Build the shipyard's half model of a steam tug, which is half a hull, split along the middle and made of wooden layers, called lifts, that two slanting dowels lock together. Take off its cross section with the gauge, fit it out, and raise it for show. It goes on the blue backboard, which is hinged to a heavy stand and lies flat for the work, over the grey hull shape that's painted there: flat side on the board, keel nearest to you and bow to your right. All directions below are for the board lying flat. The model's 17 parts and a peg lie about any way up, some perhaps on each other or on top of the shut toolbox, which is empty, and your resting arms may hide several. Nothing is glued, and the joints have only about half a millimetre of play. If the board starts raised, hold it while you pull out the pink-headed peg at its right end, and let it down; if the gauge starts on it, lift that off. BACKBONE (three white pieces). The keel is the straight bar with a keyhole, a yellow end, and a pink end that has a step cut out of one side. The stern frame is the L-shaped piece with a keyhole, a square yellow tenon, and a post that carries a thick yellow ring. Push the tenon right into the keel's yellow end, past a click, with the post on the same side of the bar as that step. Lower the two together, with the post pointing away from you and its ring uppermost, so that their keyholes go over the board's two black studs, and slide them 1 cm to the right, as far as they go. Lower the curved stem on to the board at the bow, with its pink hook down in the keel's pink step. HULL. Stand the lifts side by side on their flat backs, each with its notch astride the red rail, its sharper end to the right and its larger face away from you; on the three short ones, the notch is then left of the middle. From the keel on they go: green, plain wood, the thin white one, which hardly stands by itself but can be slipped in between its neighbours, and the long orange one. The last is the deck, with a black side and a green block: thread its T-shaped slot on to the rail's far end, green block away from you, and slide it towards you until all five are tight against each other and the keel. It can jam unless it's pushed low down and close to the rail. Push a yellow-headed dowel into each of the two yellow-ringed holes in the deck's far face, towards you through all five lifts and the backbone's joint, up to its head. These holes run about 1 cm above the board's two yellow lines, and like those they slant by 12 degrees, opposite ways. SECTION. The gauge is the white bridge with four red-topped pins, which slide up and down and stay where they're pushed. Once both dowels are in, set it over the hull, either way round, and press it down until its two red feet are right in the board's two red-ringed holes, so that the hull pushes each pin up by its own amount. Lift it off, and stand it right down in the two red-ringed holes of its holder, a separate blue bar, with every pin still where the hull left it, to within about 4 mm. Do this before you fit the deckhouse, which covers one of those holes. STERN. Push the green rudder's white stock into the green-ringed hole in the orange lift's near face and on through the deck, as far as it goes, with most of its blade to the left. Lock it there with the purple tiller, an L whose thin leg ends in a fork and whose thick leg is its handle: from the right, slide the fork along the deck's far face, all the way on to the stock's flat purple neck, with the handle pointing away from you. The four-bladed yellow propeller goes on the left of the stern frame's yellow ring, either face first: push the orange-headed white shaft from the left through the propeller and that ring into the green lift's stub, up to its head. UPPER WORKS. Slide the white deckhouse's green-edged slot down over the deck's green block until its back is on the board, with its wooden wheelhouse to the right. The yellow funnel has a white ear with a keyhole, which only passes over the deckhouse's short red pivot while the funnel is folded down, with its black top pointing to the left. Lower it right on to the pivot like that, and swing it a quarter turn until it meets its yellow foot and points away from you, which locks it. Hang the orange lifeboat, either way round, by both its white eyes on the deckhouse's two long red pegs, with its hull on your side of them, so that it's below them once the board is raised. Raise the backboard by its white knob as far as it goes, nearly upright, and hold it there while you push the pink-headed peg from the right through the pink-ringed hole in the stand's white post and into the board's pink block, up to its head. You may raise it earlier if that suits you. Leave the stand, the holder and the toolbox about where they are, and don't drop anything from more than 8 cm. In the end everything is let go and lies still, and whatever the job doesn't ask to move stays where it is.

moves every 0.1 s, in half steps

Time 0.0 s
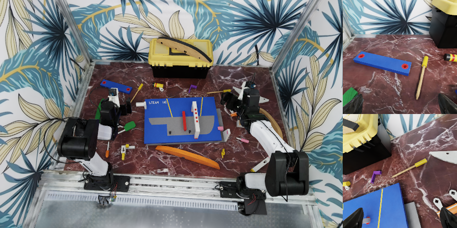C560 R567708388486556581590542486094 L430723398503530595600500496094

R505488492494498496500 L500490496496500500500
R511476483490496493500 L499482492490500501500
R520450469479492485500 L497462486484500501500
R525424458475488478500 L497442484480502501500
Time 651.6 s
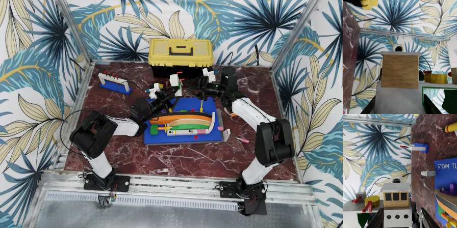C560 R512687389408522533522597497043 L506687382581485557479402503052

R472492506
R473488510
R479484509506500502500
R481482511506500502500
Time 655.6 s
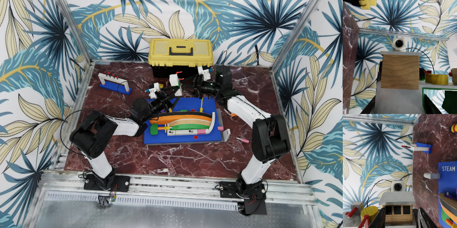C560 R508687391408522532522598497040 L506686381582483555479402502052

R547486477 L496508506
R543480481 L487514515494492502490
R533482490508500499500 L481522523490486505490
R534478494510502501500 L480526525488486505490
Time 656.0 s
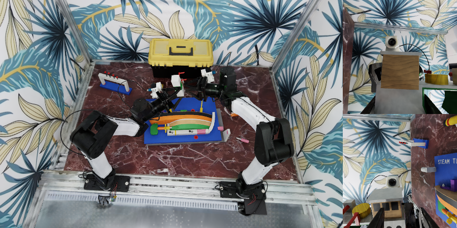C560 R511687387407523529523597495042 L508684379583481552477403500052

R532474496510502501500 L483526521488488505490
R536472496512504501500 L487524517490490505490
R536470496512504501500 L487522515492492505490
R534470496512502501500 L491518511494494504490
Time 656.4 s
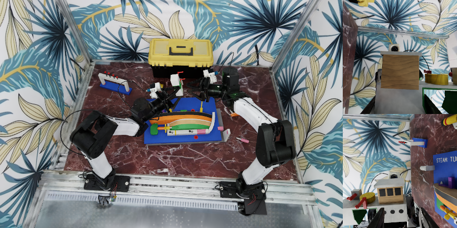C560 R514687386407523529522597494042 L506686381581484556479402502052

R534472496512502501500 L494514504496496502490
R530474498512502501500 L498510498
R524474498512502501500 L500504496
R518476499514502501500 L502500496
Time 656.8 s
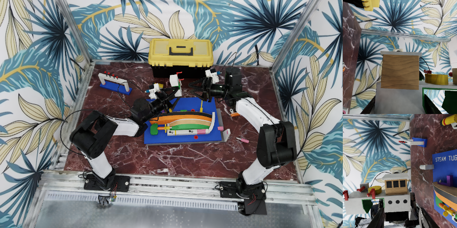C560 R516686386407523529522597494042 L505687382581486558480402504052

R516476501514504501500 L502496496
R516476503512504501500 L502496496
R518474503514504501500 L502496496
R514474505514504501500 L502496496
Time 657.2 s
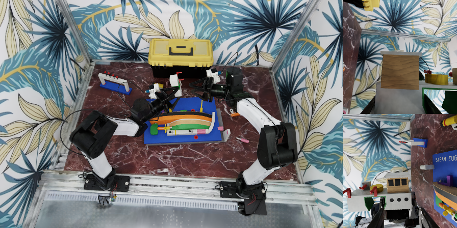C560 R517685385407522530522597496042 L505687382581486558480402504052

R508482503510502501500 L502496498
R502494502
L500496498
hold
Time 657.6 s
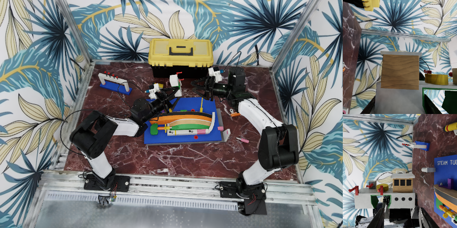C560 R518683386407521531522598499042 L505687382581486558480402504052

L500496498
hold
hold
hold
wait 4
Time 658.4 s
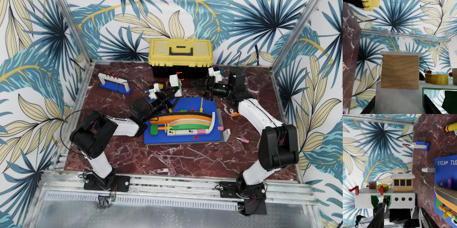C560 R518683386407521531522598499042 L505687382580485558480402504052

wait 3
R492504505
R484506507498498500500
R477508512
R471510514498496500500
R467506516
